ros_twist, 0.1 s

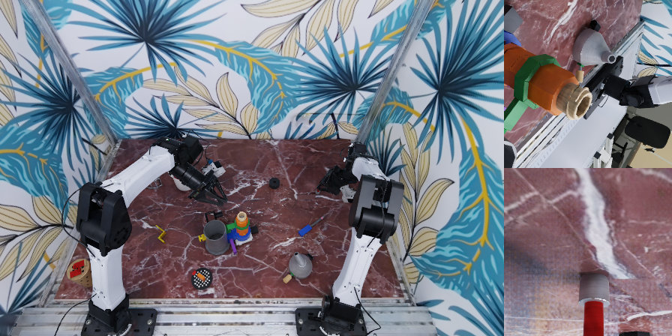R 461 -352 52, 30 42 -86, -84 54 -3, 28. L 304 17 196, -35 -76 -54, 0 -58 81, 23. Camera -109 -65 883, 62 -1 -78, 0 -100 1

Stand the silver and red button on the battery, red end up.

right_twist: {linear: {x: 0.002, y: 0.005, z: 0.005}, angular: {x: 0.00, y: 0.00, z: 0.00}}
right_gripper: {position: 0.027}
left_twist: {linear: {x: 0.000, y: 0.000, z: 0.000}, angular: {x: 0.00, y: 0.00, z: 0.00}}
left_gripper: {position: 0.023}
